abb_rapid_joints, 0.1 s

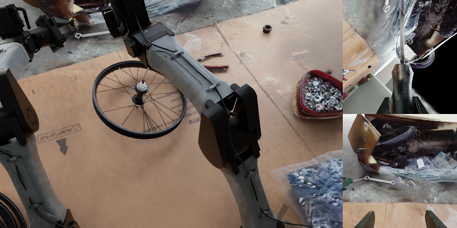R joints 36 133 128 -15 17 -1, 573 122 284, 90 29 -32, 34 -93 11, 62. L joints 20 139 116 -6 55 -109, 626 311 181, 75 -59 -28, 59 42 69, 29. Camera -1 -5 697, 50 -1 -87, -1 -100 1
T_ROB_R: MoveAbsJ [35.6,132.7,127.7,-14.5,16.6,-0.9], vmax, fine, tool0;
T_ROB_R: g_MoveTo 62.2;
T_ROB_L: MoveAbsJ [19.9,138.5,115.5,-6.0,54.7,-109.4], vmax, fine, tool0;
T_ROB_L: g_MoveTo 29.0;

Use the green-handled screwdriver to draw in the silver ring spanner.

T_ROB_R: g_MoveTo 61.7;
T_ROB_L: MoveAbsJ [23.0,132.0,107.5,-8.3,56.7,-109.6], vmax, fine, tool0;
T_ROB_L: g_MoveTo 0.0;
